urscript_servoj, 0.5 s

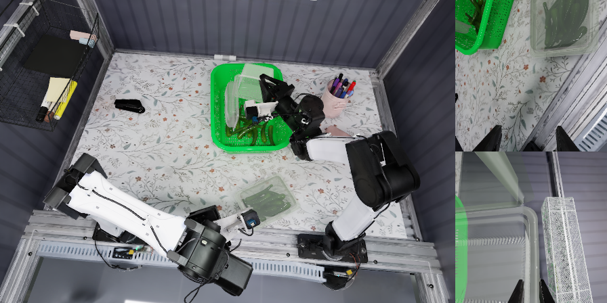R joints 26 99 44 62 -14 -90, 423 -63 244, 77 62 14, -12 -8 99, 12. L joints -111 90 79 -86 -38 -47, 13 40 182, 61 -12 -79, -74 -44 -51, 49. Camera -158 12 854, 48 2 -88, 8 -100 2
servoj([0.4466, 1.7261, 0.7742, 1.0878, -0.2386, -1.5740]) # right
rq_move(222) # right
servoj([-1.9324, 1.5699, 1.3757, -1.5057, -0.6569, -0.8158]) # left
rq_move(117) # left

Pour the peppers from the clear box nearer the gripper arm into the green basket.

servoj([0.4588, 1.7498, 0.7839, 1.1958, -0.2189, -1.6384]) # right
rq_move(255) # right
rq_move(115) # left
